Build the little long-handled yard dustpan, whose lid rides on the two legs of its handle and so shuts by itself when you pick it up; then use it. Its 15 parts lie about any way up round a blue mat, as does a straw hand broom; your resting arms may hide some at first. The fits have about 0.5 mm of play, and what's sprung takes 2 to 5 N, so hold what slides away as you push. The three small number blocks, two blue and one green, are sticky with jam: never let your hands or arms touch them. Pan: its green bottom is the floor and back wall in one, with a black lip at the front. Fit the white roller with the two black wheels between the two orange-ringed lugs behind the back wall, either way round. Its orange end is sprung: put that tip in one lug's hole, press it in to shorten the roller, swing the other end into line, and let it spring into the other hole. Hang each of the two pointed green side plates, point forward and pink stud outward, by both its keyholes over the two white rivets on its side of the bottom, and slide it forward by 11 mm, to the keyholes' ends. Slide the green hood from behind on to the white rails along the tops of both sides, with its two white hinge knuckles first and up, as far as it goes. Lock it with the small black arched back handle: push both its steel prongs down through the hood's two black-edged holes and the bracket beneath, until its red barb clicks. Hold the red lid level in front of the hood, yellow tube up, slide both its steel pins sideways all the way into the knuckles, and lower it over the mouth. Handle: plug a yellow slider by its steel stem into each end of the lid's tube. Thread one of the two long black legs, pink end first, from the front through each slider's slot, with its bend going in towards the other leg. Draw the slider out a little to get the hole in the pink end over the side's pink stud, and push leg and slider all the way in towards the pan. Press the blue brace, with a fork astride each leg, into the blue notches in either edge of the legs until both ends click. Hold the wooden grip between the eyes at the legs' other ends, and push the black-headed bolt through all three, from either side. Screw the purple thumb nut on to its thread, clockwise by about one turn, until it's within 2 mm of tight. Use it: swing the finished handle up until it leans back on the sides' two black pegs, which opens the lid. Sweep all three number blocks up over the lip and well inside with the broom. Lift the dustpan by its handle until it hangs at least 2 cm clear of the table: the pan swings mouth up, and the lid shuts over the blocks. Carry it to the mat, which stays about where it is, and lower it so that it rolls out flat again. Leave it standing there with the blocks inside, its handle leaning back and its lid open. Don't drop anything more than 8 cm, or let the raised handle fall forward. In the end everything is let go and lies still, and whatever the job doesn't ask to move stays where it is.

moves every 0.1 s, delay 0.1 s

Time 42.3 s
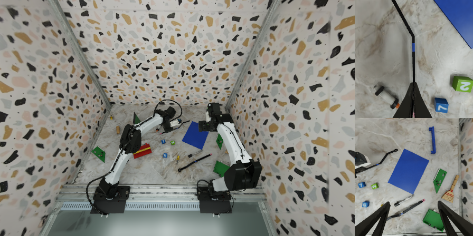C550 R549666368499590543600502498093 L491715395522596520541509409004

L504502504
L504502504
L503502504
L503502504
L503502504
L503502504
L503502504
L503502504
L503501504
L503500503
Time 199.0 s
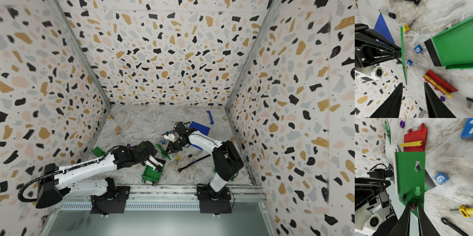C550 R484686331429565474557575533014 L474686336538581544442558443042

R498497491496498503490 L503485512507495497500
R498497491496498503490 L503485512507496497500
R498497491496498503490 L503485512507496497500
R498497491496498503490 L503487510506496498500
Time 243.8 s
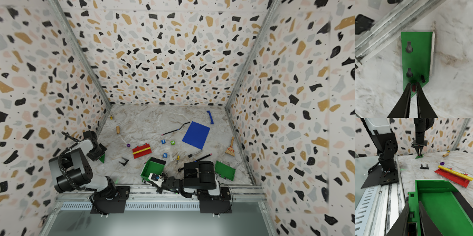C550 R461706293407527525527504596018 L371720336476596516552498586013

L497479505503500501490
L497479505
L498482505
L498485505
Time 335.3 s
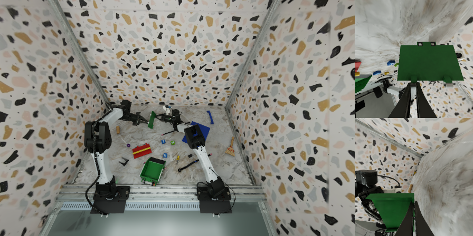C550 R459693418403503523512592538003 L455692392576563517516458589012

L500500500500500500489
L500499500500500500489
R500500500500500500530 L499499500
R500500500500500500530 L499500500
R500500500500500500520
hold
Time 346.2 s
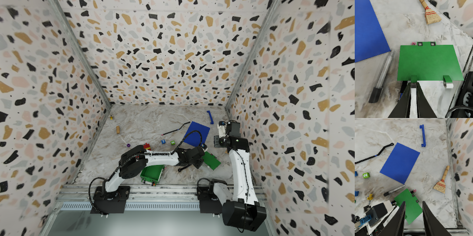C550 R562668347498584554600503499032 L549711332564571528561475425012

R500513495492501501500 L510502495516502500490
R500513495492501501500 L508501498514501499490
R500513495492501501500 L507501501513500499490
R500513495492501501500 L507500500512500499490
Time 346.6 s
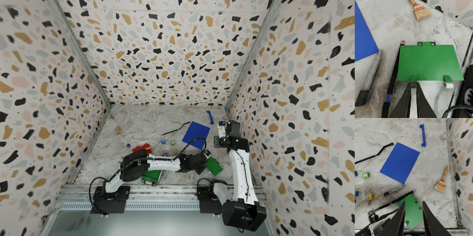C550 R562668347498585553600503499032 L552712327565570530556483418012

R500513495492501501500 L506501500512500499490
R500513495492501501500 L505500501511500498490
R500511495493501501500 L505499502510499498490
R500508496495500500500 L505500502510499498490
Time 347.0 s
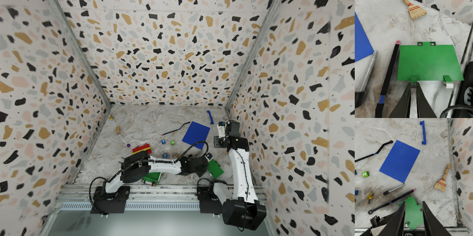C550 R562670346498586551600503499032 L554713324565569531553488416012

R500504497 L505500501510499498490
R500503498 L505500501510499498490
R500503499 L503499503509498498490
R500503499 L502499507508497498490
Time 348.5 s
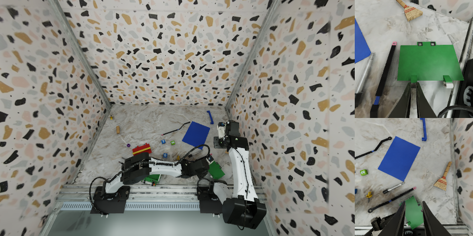C550 R563671346498587548600503499032 L555713322566567533551492414012

R500502500 L501499507505497498490
L501499506505497498490
L501499506504497498490
R500502500 L501499505504498498490
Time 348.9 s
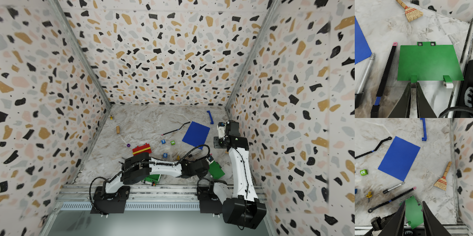C550 R563671346498588548600503499032 L555713323566567533551492414012

L501500505504498498490
L500500505504498499490
L500499505504498499490
L500500505504498499490
L501499505504498499490
L500499505504498499490
L500499505504498499490
L501504505504498499490
L501509505504498499490
L501512505504498499490
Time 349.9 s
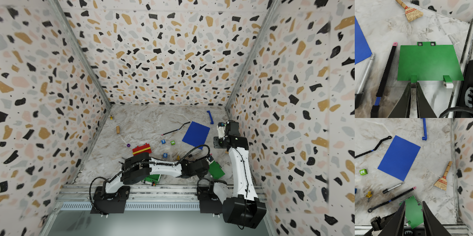C550 R563671346498588548600503499032 L555713323566567534551492414012

L500512505504498498490
L500509505504498498490
L502506506504498497490
L502506506504498498490
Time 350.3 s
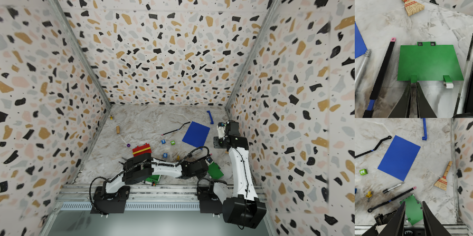C550 R563671346498588548600503499032 L555717323566567534551493414012

L502508505504498498490
L500508505504498499490
L499507505504498500490
L497507504503498500490
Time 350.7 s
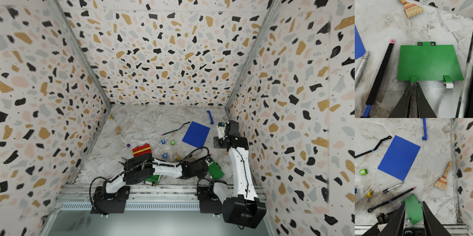C550 R563671346498588548600503499032 L556718323567566534551492414012

L497507504503498501490
L497507504503498501490
L497507504503498501490
L497507504503498501490
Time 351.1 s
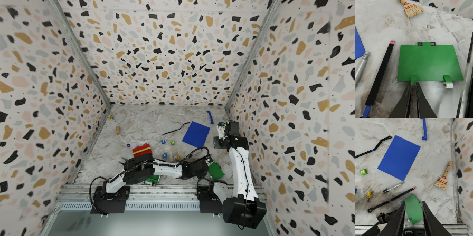C550 R563671346498588548600503499032 L556718323568565534551492414012

L497507504503498501490
L497506504503498501490
L497507504503498501490
L496506503503498501490
L496506503502498501490
L496506503502498501490
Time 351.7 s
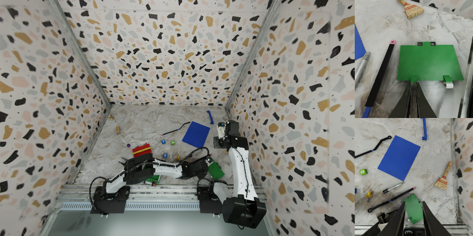C550 R563671346498588548600503499032 L557718323568565535551493414012

L496506503502498501490
L496506503502498501490
L496506502502498501490
L496506502502498502490
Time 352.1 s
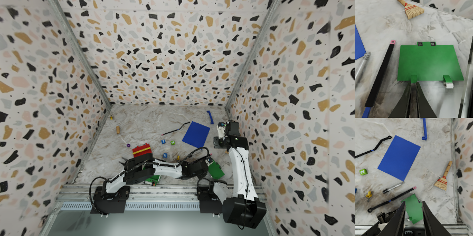C550 R563671346498588548600503499032 L557718323568564535551493414012

L496506503502498502490
L496506502502498502490
L496505502502498502490
L496505503502498502490
L496506502502498502490
L496505502502498502490
L496506502502498502490
L496505502502498502490
L496505502502498502490
L496505502502498502490
L496505502502498502490
L496505502502498502490
L496505502
L497505501
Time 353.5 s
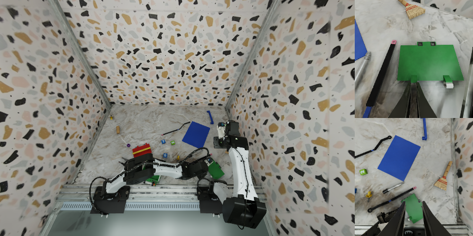C550 R563672346498588548600503499032 L556718324567564536552494415012

L497504501
L498504501
L498504500
L498504500
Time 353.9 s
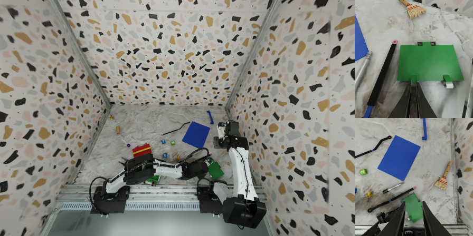C550 R563672346498588548600503499032 L556718324567564538553495415012

L498504500
L498504500
L498504500
L498504500
L498504500
L498504500
L498504500
L498504500499500501519
L498504499499500501519
L498503499499500501516
L502495500
L502495500
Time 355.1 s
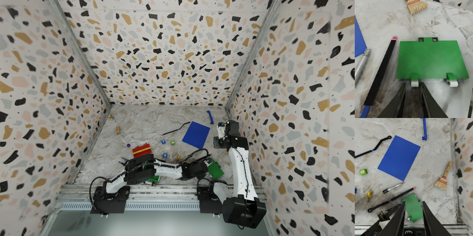C550 R563672346498588548600503499032 L555721324566565538553496415029

L502495500
L502495500
L502495499
L502495499
L502495499
L502495500
L502495500
L502495500
L502495499
L502495499
L501491498500501498500
L500487497
L495483494
L490478492
L486474490
L487469488500501497500
L490464488500501495500
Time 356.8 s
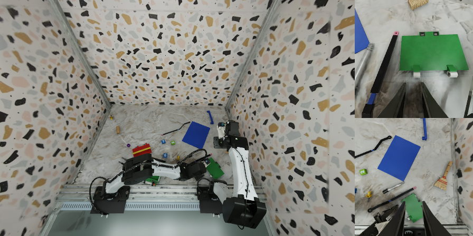C550 R563672346498588548600503499032 L551720323564567537553497415030

L492462489500500494500
L490463504501498494500
L487466518501496495500
R498506498497504503500 L482469530501494496500
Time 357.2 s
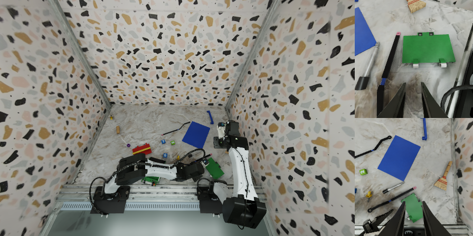C550 R563672346498588548600503499032 L546714320564568536552497415030

R496512496494507506500 L479470539501493497500
R494517493492511509500 L476469542501493498500
R495514494493509507500 L485472528501496497500
R494513493494510508500 L484473524501497498500
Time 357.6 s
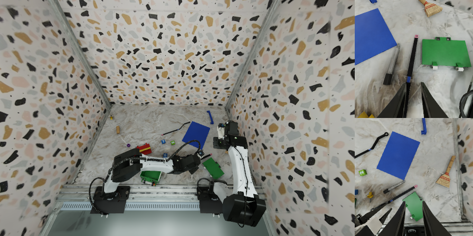C550 R562675345497590543599507492032 L539710332560569541559496420030

R493513493493510508500 L481474524501497498500
R492517491491512510500 L475473530501496499500
R492512494493509508500 L480474525502497498500
R492513493493510508500 L479473525502497498500
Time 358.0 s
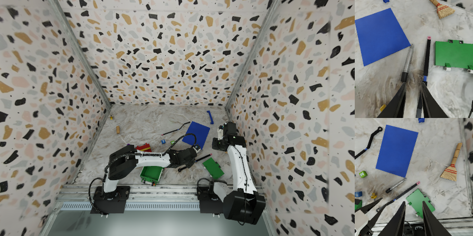C550 R562678344495592539598512483032 L534708338557570543563497422030

R492513492493511508500 L477475523502497498500
R491516489491512508500 L472475527502496499500
R493512491492509507500 L479476522502497498500
R492512491492510507500 L477475523502497498500
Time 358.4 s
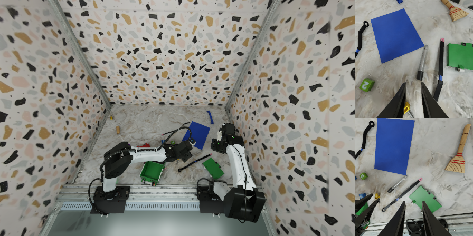C550 R560682343492594532594518471032 L525704348553572546568497427030

R492513490491511507500 L475476521502497499500
R491516488490513507500 L469475524502496499500
R493512490492510506500 L476476520502497498500
R493511489491510506500 L474476519502497498500
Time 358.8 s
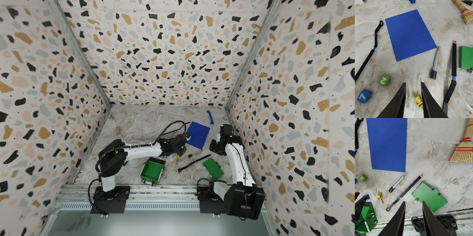C550 R559686341489596526590521461032 L516701355549573548572498431030

R493511488491512506500 L472478517502497499500
R492515486489513506500 L466477520501496500500
R493512487491510505500 L474479517502497499500
R493511487490510505500 L473478516502497499500
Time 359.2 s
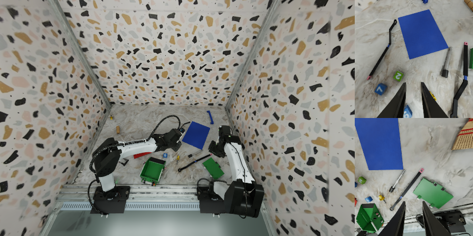C550 R558689340487597520584521450032 L507697362545574550576498435030

R493511487490512505500 L470479514502497499500
R492513484488513505500 L463478516501496500500
R493511486490510504500 L471480513502497499500
R493510485490511504500 L471480512502497499500
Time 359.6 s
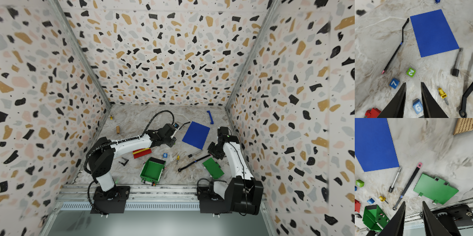C550 R557692338485598514577520440032 L497694367540575552580499440030

R493510485489512504500 L469482510502497499500
R492512482487513504500 L462481511501496500500
R493510485489510503500 L470481510502497499500
R493509483489511503500 L469481508502497499500
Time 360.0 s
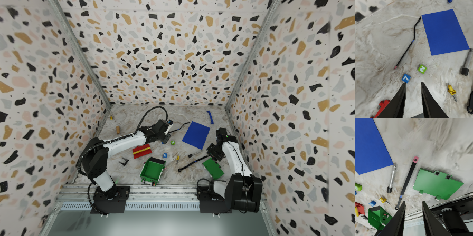C550 R556695336484598509570518431032 L488692370537576553583499444030

R493509481488512503500 L467483506501497500500
R493511478486514503500 L460483506501496500500
R494509482488510502500 L469484506502496499500
R494507483489509502500 L469484503502497499500
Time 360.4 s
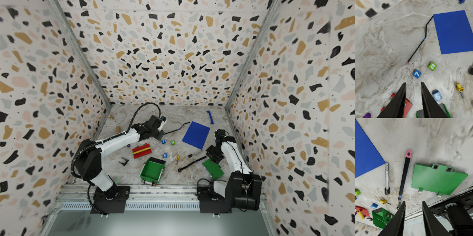C550 R555699333482598502561513422032 L475689374532577555587499450030

R495506483489509502500 L467485501501497500500
R494507481488510502500 L460484501500496500500
R495505483489508501500 L468485502501496500500
R496504484490507501500 L469486499501496500500
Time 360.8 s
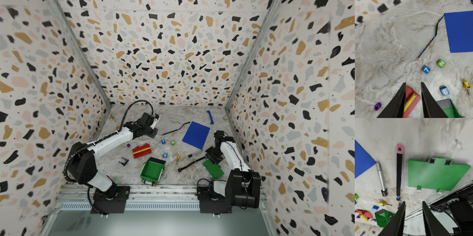C550 R554701331480598497554509416032 L464686375528579555590499456030

R496503485491506501500 L467488496501496500500
R496504484491506501500 L459487495500495500500
R496503485492504501500 L467487498501496500500
R497502487493503500500 L469487495501497500500
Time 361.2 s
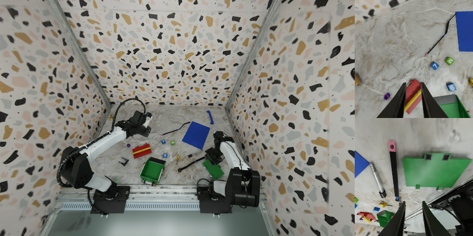C550 R554702330479598495549506413032 L452684375523580556593499463030

R497501489494502500500 L468489492501497500500
R498501489494501500500 L460488489500495500500
R498501489494501500500 L469488492501496500500
R498501489494500500500 L471489490501496500500
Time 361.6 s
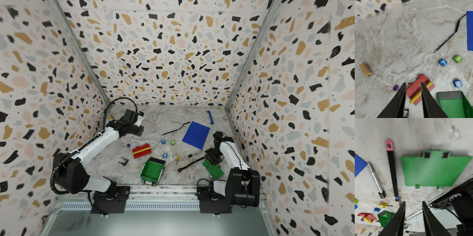C550 R554702330479598494547505412032 L442682373520581555595499468030

R498501489495500500500 L469492487500496500500
R499500489495500500500 L461492483499495500500
R499500489495500500500 L470492488500496500500
R499500490495500500500 L474492485500497500500
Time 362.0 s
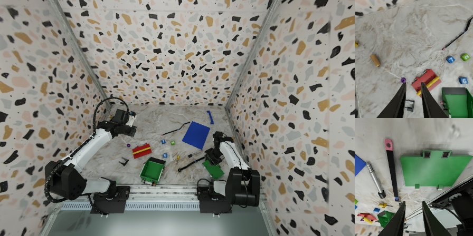C550 R554702330479598494547504412032 L429679370514582556597499477030

R499500490495500500500 L473495481500496500500
R499500490495500500500 L465494477499494499500
R499500490495500500500 L473493482500495500500
R499500490495500500500 L477494481500496499500
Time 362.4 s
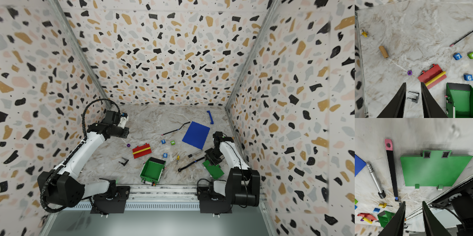C550 R554702330479598494547504412032 L418678364510583555599498485030

R499500491496500500500 L476497477499496499500
R499500493497500500500 L471497472499494499500
R499500495 L478496478500496500500
R500501497 L485497480500497500500
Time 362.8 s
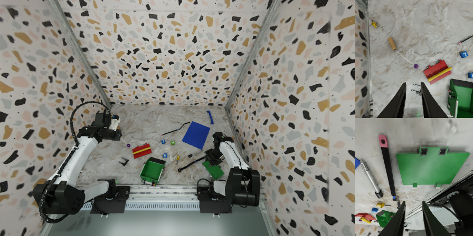C550 R554703328479597491547502412032 L409677357506584554600497494030

R500501497 L487500481499498499500
R500500498 L486501481499497499500
L488499483500497499500
L493499488
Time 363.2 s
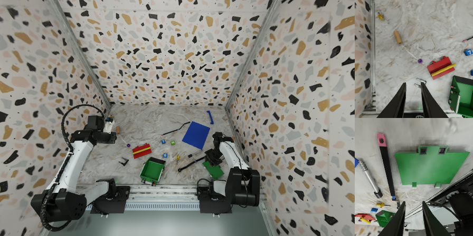C550 R554703328479597490547501412032 L404676351503585553600497499030

L495499490501500500500
L496500491500500500500
L496499491501500500500
L496499492501499499500
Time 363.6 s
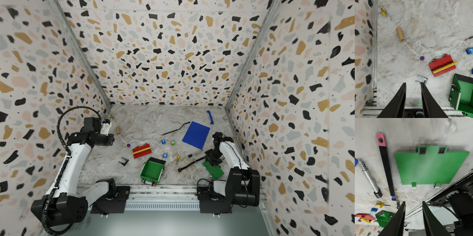C550 R554703327479597490547501412032 L401676348502586552600497502030

L496499492
L496499492501499500500
L498500495
L499500497
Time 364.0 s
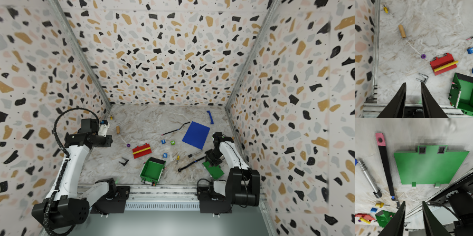C550 R553703327479597490547501412032 L400676345501586551600496505030

hold
hold
hold
hold
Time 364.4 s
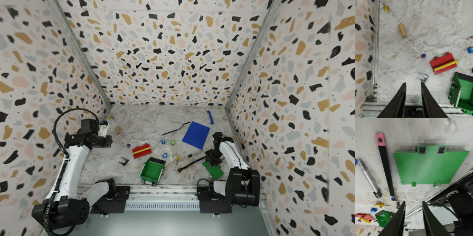C550 R553703327479597490547501412032 L400676345501586551600496505030

hold
L500498502
L501498503
L500499503
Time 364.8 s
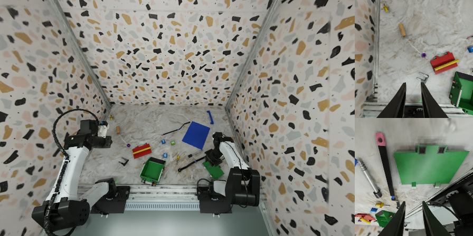C550 R553703327479597490547501412032 L400676344501586551600496504030

L500499503
R500506499 L500499503
R499512499 L500499503
R499516499 L500499503
R499517503501499500500 L500499503
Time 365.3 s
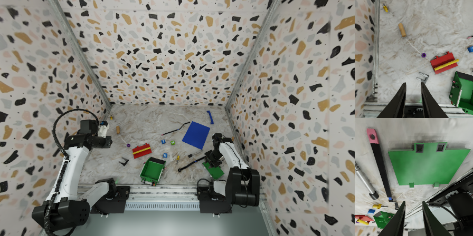C550 R553705325479597488547499412032 L400676344501586551600496504030

R498517506 L500498503
R498517507 L500499502
R498515506503500500500
R499510507503500500500
